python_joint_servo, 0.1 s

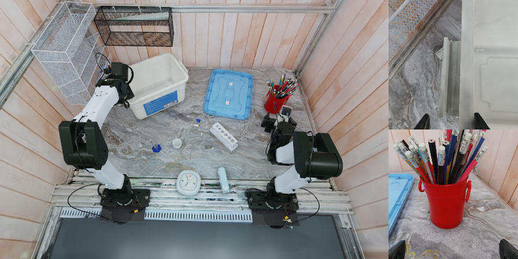R joints -4 88 11 65 13 2, 355 -367 100, 93 -28 -21, -29 -96 2, 92. L joints -1 92 76 -41 -22 -27, 405 363 171, 50 38 -78, 56 -83 -4, 42. Camera -193 0 880, 52 3 -86, 2 -100 -1
right.servo_j([-0.068, 1.535, 0.195, 1.127, 0.223, 0.030])
right.gripper.move(0.092)
left.servo_j([-0.014, 1.598, 1.320, -0.720, -0.388, -0.479])
left.gripper.move(0.042)

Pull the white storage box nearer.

left.servo_j([-0.007, 1.534, 1.417, -0.834, -0.264, -0.340])
